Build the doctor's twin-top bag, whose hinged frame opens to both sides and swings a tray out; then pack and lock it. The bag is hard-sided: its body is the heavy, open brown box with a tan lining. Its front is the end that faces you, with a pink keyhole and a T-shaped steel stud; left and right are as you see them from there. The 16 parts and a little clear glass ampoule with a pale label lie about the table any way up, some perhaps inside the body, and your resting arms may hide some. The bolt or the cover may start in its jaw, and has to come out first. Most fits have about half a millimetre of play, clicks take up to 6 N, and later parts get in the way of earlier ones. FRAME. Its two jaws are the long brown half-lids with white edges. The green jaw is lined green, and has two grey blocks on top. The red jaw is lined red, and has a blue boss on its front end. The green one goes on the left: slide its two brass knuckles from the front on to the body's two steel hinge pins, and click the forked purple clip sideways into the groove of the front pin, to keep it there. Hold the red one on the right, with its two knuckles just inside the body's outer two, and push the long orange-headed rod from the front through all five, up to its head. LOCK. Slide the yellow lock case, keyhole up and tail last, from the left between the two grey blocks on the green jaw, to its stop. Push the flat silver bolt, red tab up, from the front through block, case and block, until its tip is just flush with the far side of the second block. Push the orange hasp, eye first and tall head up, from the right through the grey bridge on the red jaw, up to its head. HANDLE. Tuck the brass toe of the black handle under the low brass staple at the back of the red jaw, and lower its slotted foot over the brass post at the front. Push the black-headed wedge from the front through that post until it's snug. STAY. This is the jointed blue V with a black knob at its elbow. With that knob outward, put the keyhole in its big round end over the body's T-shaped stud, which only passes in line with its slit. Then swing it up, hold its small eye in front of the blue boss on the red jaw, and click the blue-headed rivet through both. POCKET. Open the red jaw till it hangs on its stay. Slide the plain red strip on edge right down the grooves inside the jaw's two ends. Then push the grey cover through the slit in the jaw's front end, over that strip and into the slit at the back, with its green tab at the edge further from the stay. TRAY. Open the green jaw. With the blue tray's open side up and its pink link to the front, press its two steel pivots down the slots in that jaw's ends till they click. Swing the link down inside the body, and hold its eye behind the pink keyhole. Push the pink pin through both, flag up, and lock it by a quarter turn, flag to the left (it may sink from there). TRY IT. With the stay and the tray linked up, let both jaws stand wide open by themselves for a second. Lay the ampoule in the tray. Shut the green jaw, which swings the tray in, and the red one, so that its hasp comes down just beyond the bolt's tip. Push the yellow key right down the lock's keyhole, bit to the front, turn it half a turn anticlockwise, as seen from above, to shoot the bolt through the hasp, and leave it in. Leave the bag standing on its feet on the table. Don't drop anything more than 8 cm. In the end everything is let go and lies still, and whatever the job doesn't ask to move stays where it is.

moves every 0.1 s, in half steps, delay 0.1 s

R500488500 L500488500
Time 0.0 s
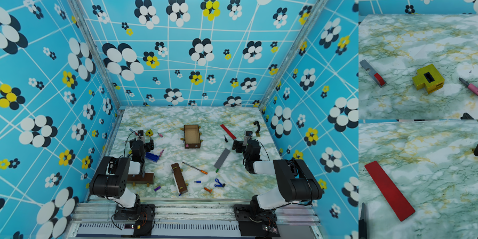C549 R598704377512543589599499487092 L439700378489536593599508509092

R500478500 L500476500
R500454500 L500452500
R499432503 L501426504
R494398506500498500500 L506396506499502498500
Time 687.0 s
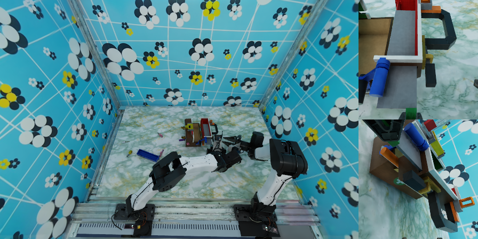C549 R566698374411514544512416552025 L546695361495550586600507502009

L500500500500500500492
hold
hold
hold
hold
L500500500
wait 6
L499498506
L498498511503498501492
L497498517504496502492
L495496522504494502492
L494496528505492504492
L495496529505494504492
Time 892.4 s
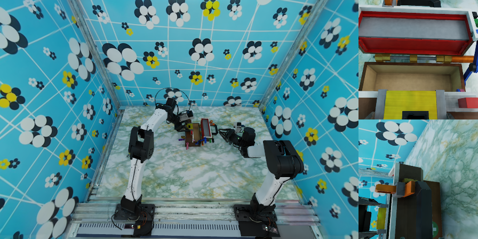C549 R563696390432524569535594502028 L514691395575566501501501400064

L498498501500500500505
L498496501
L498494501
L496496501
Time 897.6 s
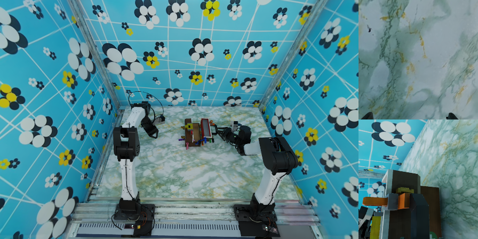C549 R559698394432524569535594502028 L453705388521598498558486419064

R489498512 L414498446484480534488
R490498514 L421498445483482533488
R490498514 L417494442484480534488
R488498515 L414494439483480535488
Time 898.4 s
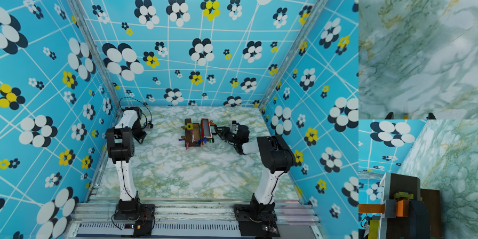C549 R557699396432525569535594501028 L430709376495599484574493434030

R490496511 L447482449488490525500
R493496512 L456482455488492522500
R492498510 L463482458489494519500
R492498510 L466482460490494518500
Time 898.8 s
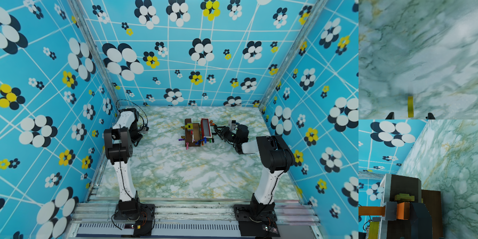C549 R557699397432524569535594502028 L423709371487597479578496438030

R492498510 L470484462489494517500
R492496510 L477482465493496514500
R492496510 L483488470493498512500
R493498507 L487494473495498511500
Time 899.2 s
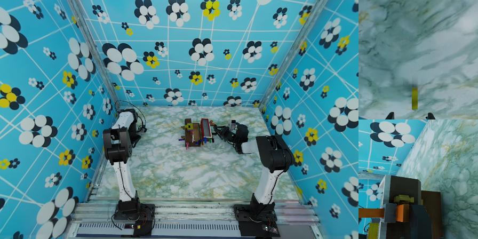C549 R556699397432524569535594502028 L420709368483596476580499440030

R493498507 L487500477496498508500
R493498507 L488500482497498509500
R493498507 L488496486498500508500
R493498507 L490494488498500508500
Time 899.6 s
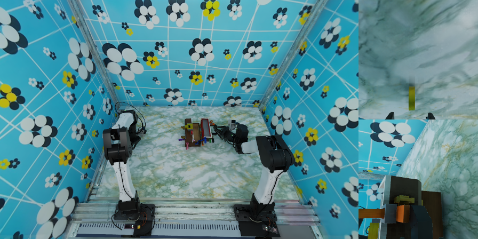C549 R556699397432524569535594502028 L420710367483595474580498441030

R493498507 L491492487498500508500
R494498506 L491492487497500507500
R498496504 L491492487497500507500
L491492487499500506500
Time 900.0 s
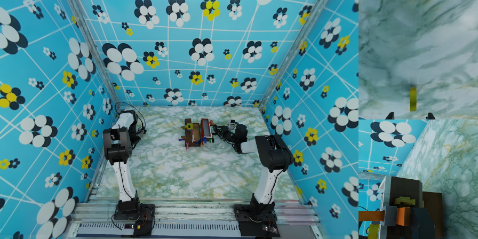C549 R555699398432524569535594502028 L419710367482595474581499441030

L491492487499500506500
L493492486497500507500
L494490487497500507500
L494490487497500507500
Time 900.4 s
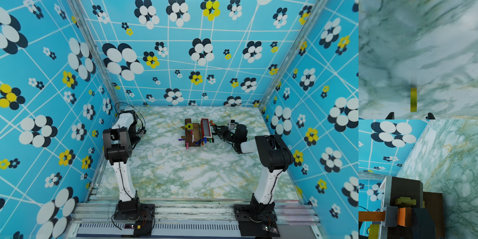C549 R555699398432524569535594502028 L419710367482595474581499441030

L494490487497500507500
L494490487497500507500
L494490487497502507500
L494490487
L498490489
L499490491
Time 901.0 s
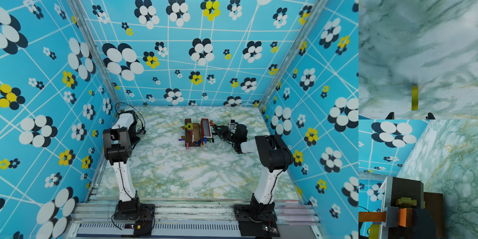C549 R555699398432524569535594502028 L418710366480594473581500441030

L499490491
L501490490
L501490490
L500492493
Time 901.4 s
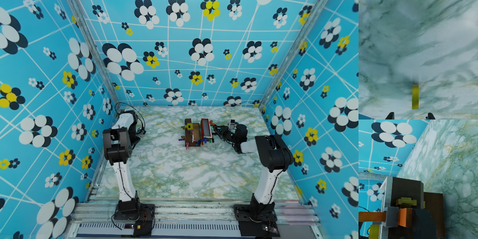C549 R555699398432524569535594502028 L418710366480594474581500441030

L500494493
L500496493
L502496492
L502496492
L503496493
L501496494
L501496494
R500500500500502500494 L501494494
R500500500500502500494 L501494494
R500500500500502500491 L501494494
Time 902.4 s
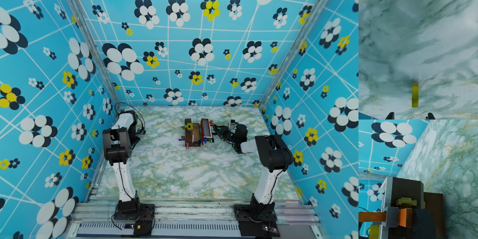C549 R555699398432524569535594502024 L418710366480594474581501441030

R499500498500500500494 L501496494
L501494494
L501496494
L501496494
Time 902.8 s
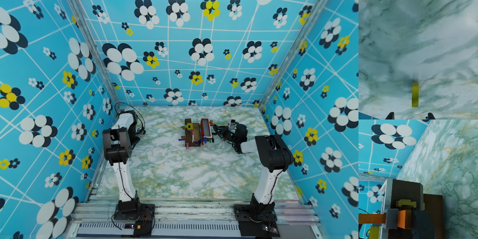C549 R556699399433524570535594502018 L418710366480594474581501441030

L501496494
R497498499499500496500 L501496494
R497496499499500491500 L501496494
R494490499501500483500 L502496496
R493480500501500476500 L502498496
R489466498503500465500
R487458499503500453500
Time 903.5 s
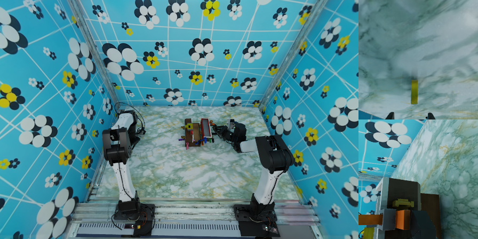C549 R554699399436531570543590500018 L418709365479594473580501441030

R483454497504500447500
R481456496503498443500
R481466493501500440500
R485474491500500438500
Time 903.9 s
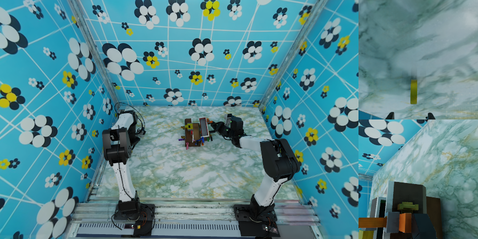C549 R551692400443542571561579502018 L418709365479594473580501441030

R485478488498502439500
R487478487498502439500
R486480485497502437500
R486480485497502437500
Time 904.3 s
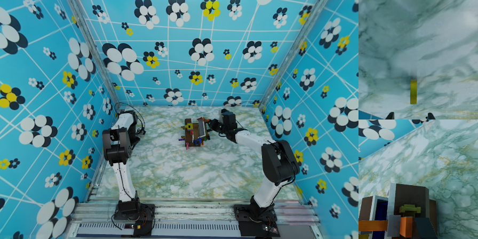C549 R545688400457555571581559503018 L418709365479594473580501441030

R488484486497502437500
R491492487496504436500
R495506489493506435500
R495522489489508433500
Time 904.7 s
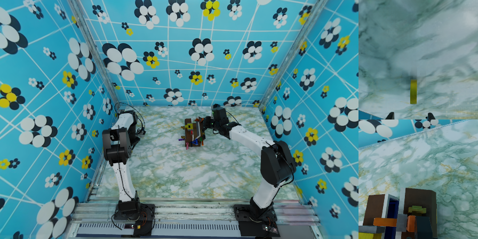C549 R538681400471562573593537506018 L418709365479594473580501441030

R498532487488508431500
R503532486490510430500
R506532487489510428500
R508532487490510430500
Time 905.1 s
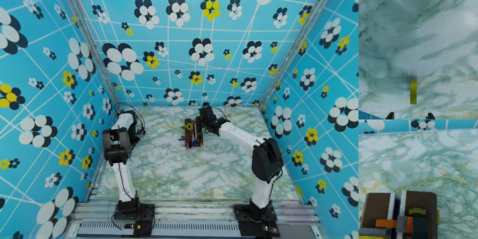C549 R530680400491567574600508506018 L418709365479594473580501441030

R520530487492510443500
R527528487492510448500
R530524487491510451500
R523522492491508453500
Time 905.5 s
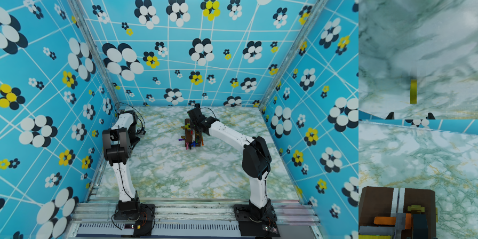C549 R527682399505568574599488504018 L418709365479594473580501441030

R526522492493508459500
R522522490492506462500
R517520489493506464500
R515518490494504468500
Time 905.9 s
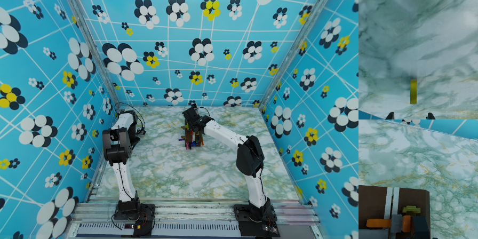C549 R527683400515567573597476502018 L418709365479594473580501441030

R514518488493504471500
R514516488494504473500
R513514491495502477500
R515516490495502482500
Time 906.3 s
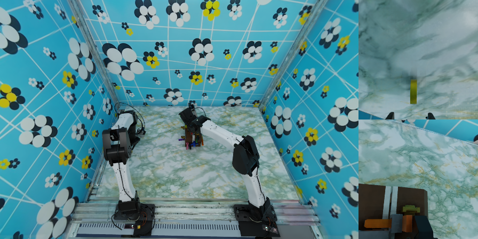C549 R526683399521565573595468501018 L418709365479594473580501441030

R513514491493502486500
R513516491494502487500
R513514491494502487500
R513516491494502487500
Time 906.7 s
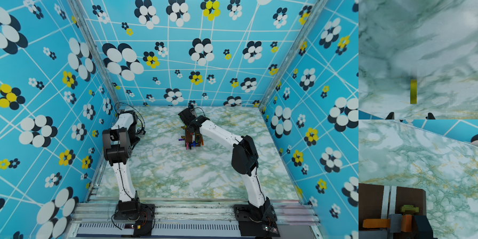C549 R526683399523565573594466501018 L418709365479594473580501441030

R513516491494502487500
R513516491494502487500
R513516491494502487500
R513516491495502489500
R510512493495500492500
R509508496496500493500
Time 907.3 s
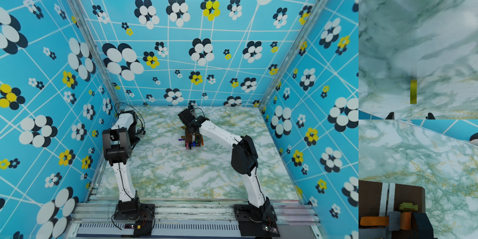C549 R527684399524565572593464501018 L418709365479594473580501441030

R508508495496500493500
R508510495496500493500
R511508495496500493500
R511508495496500493500
R508510495496500493500
R511510495496502493500
R511510495496502493500
R508508495496502493500
R509508496496502493500
R509508496496500493500
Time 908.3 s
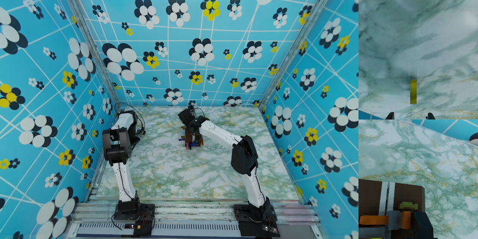C549 R527684399524565572593463502018 L418709365479594473580501441030

R509508496496500493500
R509508496497502495500
R508510495497502495500
R503504498498500497511 L498510497
R500500500500500500511 L494520494
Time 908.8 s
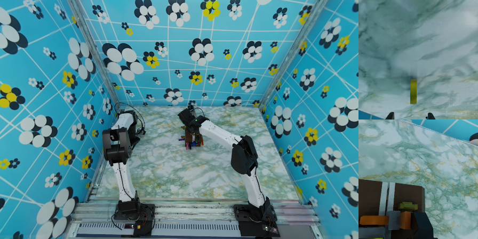C549 R527684399524565572593463502019 L418709365479594473580500441030

R500500500500500500507 L494528494
L491530501504498499500
L490528507507498500500
L487524509508498502500
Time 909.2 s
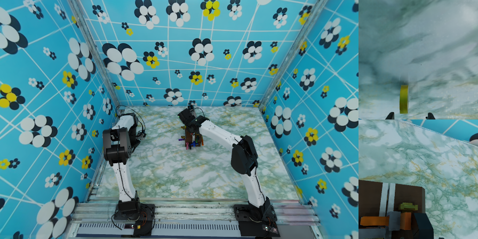C549 R527684399524565572593464502028 L418713362480593470580498441030

L487520509507498500500
L485518510507498500500
L485518510507500500500
L487520506506500501500
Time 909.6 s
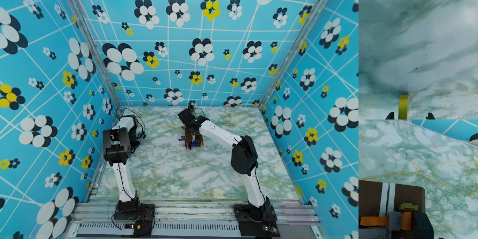C549 R527684399524565572593464502028 L418716361480593471581499441030

L488518508
L489512509506500501500
L490508511506500501500
L489506509
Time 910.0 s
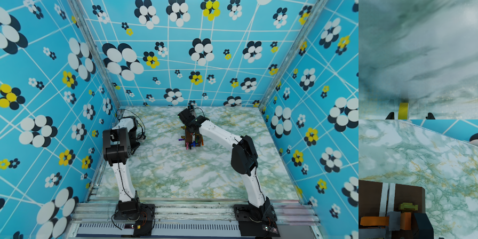C549 R527684399524565572593464502028 L417718361480594471581499441030

L491504508
L491504508
L491504508
L491504508
L491504508
L491504508
L493504507
L493504504
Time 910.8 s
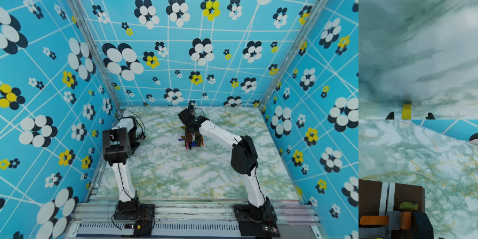C549 R527684399524565572593463502028 L417718362479594472581500441030

L498504504
hold
hold
hold
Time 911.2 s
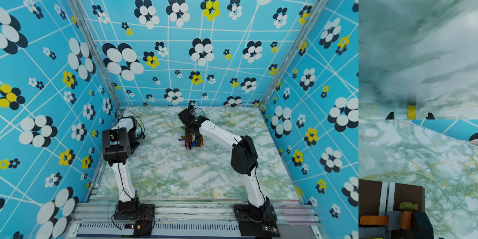C549 R527684399524565572593463502028 L416718362479594473581501441030

L500502500500498500471
L500502500500500500471
L500502500500500500489
L500502500500500500495
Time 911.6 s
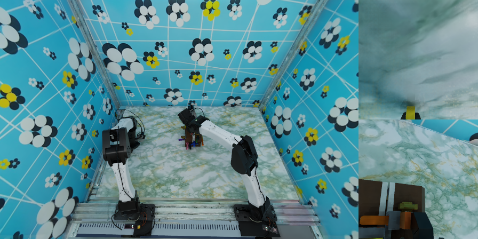C549 R527684399524565572593463502028 L416718362479594473581501441007

L500502500500498500494
L500502500500500500494
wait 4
R498494494 L500490500
R494488487 L501478497
R490478473 L505456504
R489464464 L510434508503500501494
R493430464498498501500 L530412535517496508494
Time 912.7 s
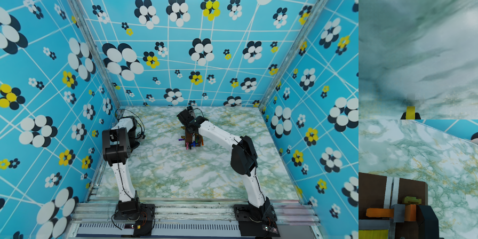C549 R526684397524566571592462503028 L416717363479594473581501441007

R497398466497496502500 L552404554529494515494
R507384481484480505500 L574410569537492516494
R522396493469464504500 L585420576543488518494
R530440495460446500500 L586430573547484513494
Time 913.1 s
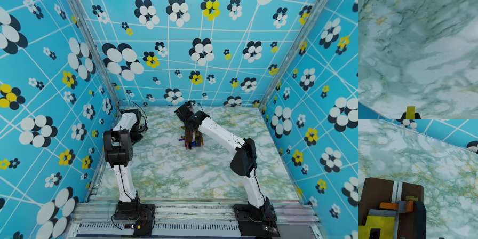C549 R522666394516568572593466511028 L425703373473596490580517442007

R537478497456434498500 L584434574550480510494
R526522488455424496500 L589432578554480505494
R507514481461416502500 L594428582559478502494
R495500477469412511500 L602426579561478498494
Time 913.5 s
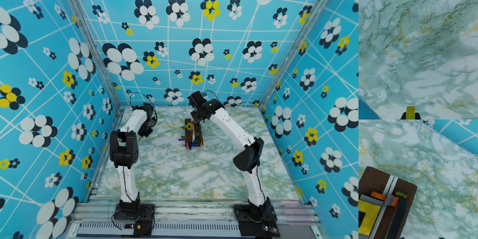C549 R529665397502580560587469538028 L438697382469595505582529450007

R492488474474412515500 L606426574561478494494
R492484474480412520500 L610426569562478488494
R494484476485412524500 L613424567564478484494
R491508475485410529500 L618424559563478480494
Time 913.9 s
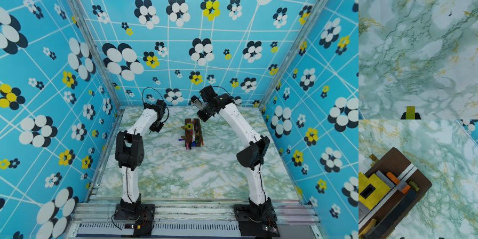C549 R532666396475587543564482574028 L457690391470591528585539465007

R491518475488410532500 L620422555563480475494
R489530479489412538500 L623420549562480471494
R490542481490414543500 L624418543560480468494
R492550484491420552500 L624418536560480463494
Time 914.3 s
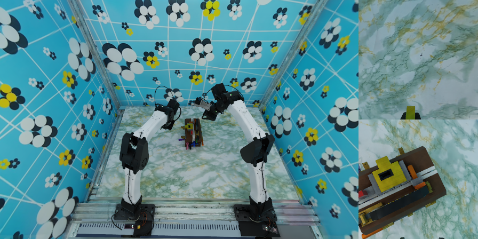C549 R535670396451584524533493594028 L475685395476585546590537479007

R497546485492424560500 L625418530559482459494
R500540486493438562500 L625420523557482455494
R500534486495448561500 L624424514553482453494
R495524482496462553500 L620434505548484452494
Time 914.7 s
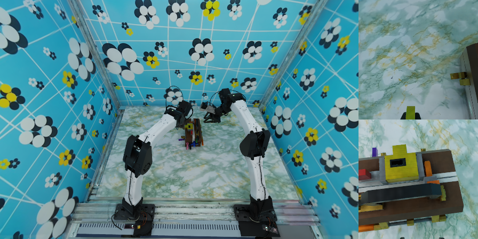C549 R538680397432573505508501600028 L492678396486578561596527489007

R492514484501472545500 L614442499545486452494
R492502484503482537500 L594452498538486456494
R493504486502486532500 L577454500534488461494
R495498492501492528500 L550466508527488468494
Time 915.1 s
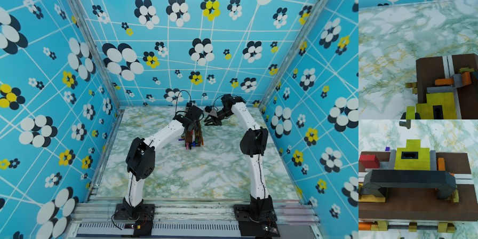C549 R538687396422562495495501600028 L508676394496570572599511495007

R498488497504494524500 L532478508522490476494
R499484496500498519500 L518476510518492483494
R498482494499498517500 L517470508517496486494
R497484492495500515500 L517462508516498487494
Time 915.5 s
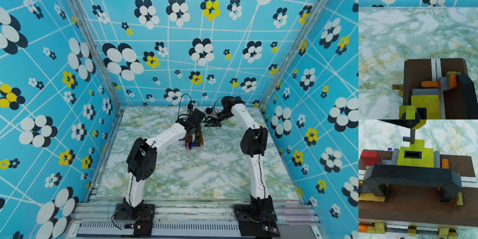C549 R538688397419558494492498600028 L511678394498567575600505499007

R499482491495500515500 L516464506514498488494
R499482491494500513500 L515464505512498490494
R499482491494500513500 L515464505512498490494
R499480491494500513500 L515466505512498490494
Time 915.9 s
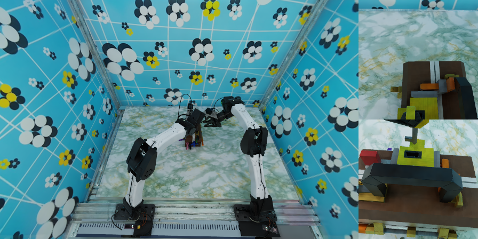C549 R538688397419558494491497600028 L511678394498566575600503499007

R499480491494500513500 L515464505512498490494
R499482491494500513500 L515466505512498490494
R499482491494500513500 L514466503512498490494
R499482491494500513500 L514466503511498491494
R499482491494500513500 L514466503512498492494
R499482491494500513500 L514466503512498492494
R501484490493500512500 L514466503512498492494
R501488490493500507500 L514466503512500492494
R499492491495500503500 L516466502511500491494
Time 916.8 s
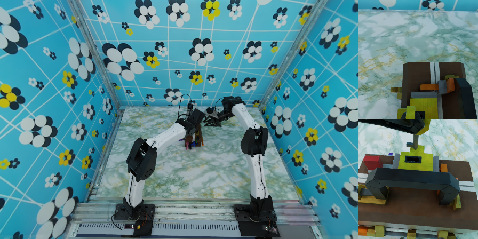C549 R538687396416554494491498600028 L511678394498565576600503500007

R498494494 L514468503511500491494
R498496494 L511472502509500492494
R498494494 L511474502509498492494
R498496494 L511476502508498495494
